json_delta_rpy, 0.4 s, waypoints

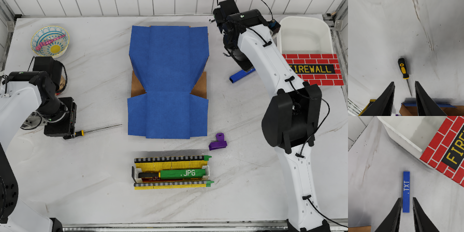R 516 -225 78, 26 -42 -87, -84 -54 1, 24. L 307 295 53, 0 -7 -100, 100 4 -1, 41. Camera -7 6 846, 40 0 -91, -1 -100 0

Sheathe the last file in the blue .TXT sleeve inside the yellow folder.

{"right": {"position": {"x": 0.1, "y": 0.0, "z": 0.1}, "rotation": {"roll": 0.1, "pitch": -0.1, "yaw": 0.0}, "grip": 0.27}, "left": {"position": {"x": -4.6, "y": 4.8, "z": 23.0}, "rotation": {"roll": -8.6, "pitch": -7.5, "yaw": -38.4}, "grip": 0.45}}
